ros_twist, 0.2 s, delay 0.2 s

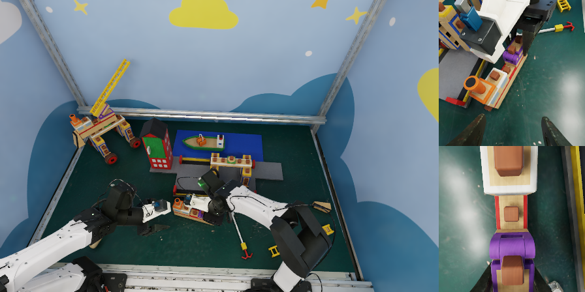R 231 -59 49, 8 26 -96, 98 -22 3, 31. L 195 92 109, 25 -74 -62, -97 -24 -11, 61. Camera -115 -76 901, 62 -1 -78, 3 -100 3

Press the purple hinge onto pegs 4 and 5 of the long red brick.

right_twist: {linear: {x: 0.002, y: 0.006, z: 0.016}, angular: {x: -0.26, y: 0.13, z: 0.01}}
right_gripper: {position: 0.000}
left_twist: {linear: {x: 0.000, y: 0.000, z: 0.000}, angular: {x: 0.00, y: 0.00, z: 0.00}}
left_gripper: {position: 0.062}
